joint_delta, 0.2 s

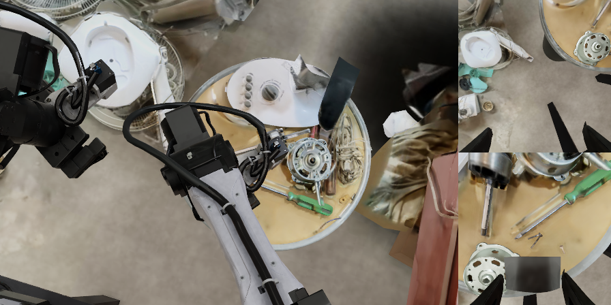R joints 41 113 86 -65 15 81, 302 -24 67, 15 -20 -97, -65 -76 6, 59. L joints 3 84 78 -70 10 33, 303 219 176, 25 -16 -96, -51 -86 1, 91. Camera 152 -61 887, 25 7 -97, 28 -96 0

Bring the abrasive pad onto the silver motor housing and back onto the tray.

R451399400538502440496
